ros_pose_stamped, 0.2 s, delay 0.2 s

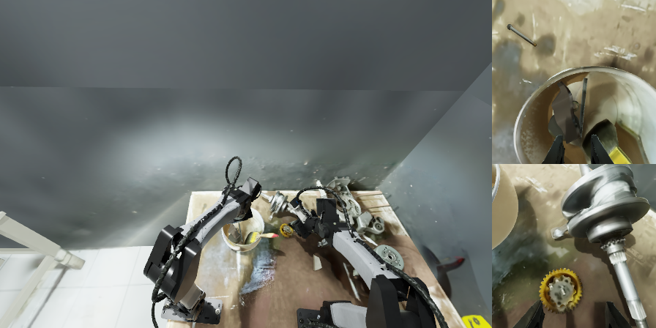R 322 -131 103, 49 43 -76, 71 -71 5, 52. L 307 114 125, 30 10 -95, 37 -93 1, 25. Camera -79 66 854, 68 4 -73, 9 -100 3
right_pose: {position: {x: 0.3225, y: -0.1305, z: 0.1030}, orientation: {x: -0.863, y: -0.367, z: -0.329, w: 0.109}}
right_gripper: {position: 0.0522}
left_pose: {position: {x: 0.3065, y: 0.1144, z: 0.1247}, orientation: {x: -0.970, y: -0.186, z: -0.157, w: 0.022}}
left_gripper: {position: 0.0246}

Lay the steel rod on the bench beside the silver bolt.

right_pose: {position: {x: 0.3157, y: -0.1382, z: 0.1337}, orientation: {x: -0.864, y: -0.374, z: -0.316, w: 0.119}}
right_gripper: {position: 0.0528}
left_pose: {position: {x: 0.3121, y: 0.1057, z: 0.1108}, orientation: {x: -0.972, y: -0.154, z: -0.175, w: 0.028}}
left_gripper: {position: 0.0166}
